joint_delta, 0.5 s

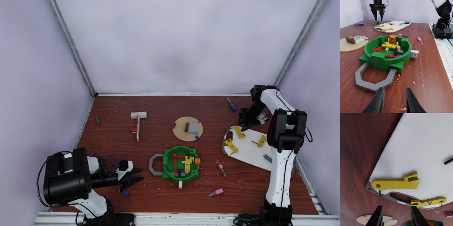R joints -7 134 116 -76 -13 73, 445 -308 62, -4 24 -97, -98 -18 -1, 36. L joints 20 88 21 -41 76 108, 174 193 81, 25 -94 -24, -97 -26 1, 32. Camera -155 47 862, 66 2 -75, 1 -100 -2

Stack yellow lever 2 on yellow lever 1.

R493511512491490515501 L500500500500500500499
